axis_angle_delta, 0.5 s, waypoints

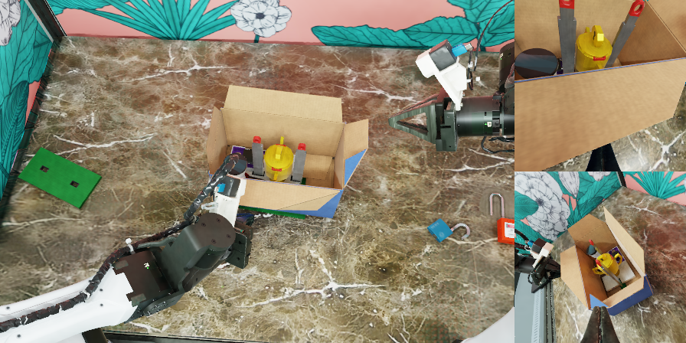R 369 -180 273, 16 89 -43, 78 -38 -50, 0. L 241 52 127, 66 -46 -60, -38 -89 26, 0. Camera -3 3 873, 41 5 -91, 6 -100 -2

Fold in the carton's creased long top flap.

right position: 0.0 0.0 0.0; rotation: 0.11 0.94 -0.32 0.1
left position: 2.5 -0.7 6.0; rotation: 0.49 0.86 0.13 7.1
